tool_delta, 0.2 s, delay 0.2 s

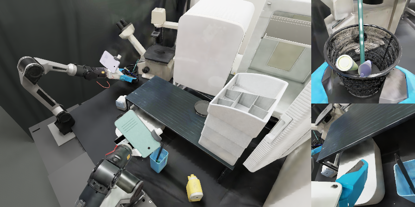R -61 595 435, 29 46 84, 63 57 -53, 95. L -161 711 932, 68 46 57, 64 0 -77, 70. Camera 789, 0 72 69, 100 0 0

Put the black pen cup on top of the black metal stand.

R500500500500500500499 L514509491499501501474
